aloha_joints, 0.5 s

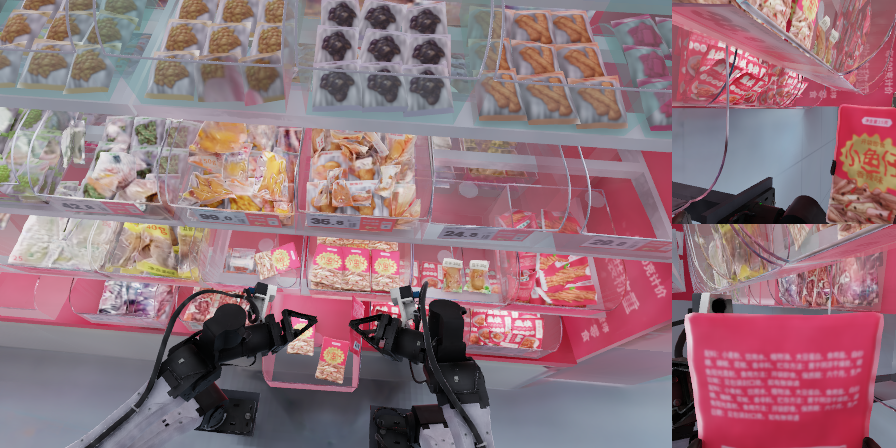R joints 9 38 40 -41 -56 46, 160 -82 328, 29 89 -35, 6 -38 -92, 68. L joints -38 33 29 -20 23 -71, 162 42 298, 44 -82 -36, 2 -39 92, 91. Camera -89 -35 1065, 57 3 -82, 9 -100 2
[-0.663, 0.574, 0.510, -0.346, 0.395, -1.240, 0.99, 0.161, 0.671, 0.699, -0.717, -0.973, 0.804, 0.74]

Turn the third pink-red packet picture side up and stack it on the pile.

[-0.553, 0.673, 0.422, 0.064, 0.632, -1.470, 1.00, 0.376, 0.605, 0.436, -0.049, -0.904, 1.447, 0.71]
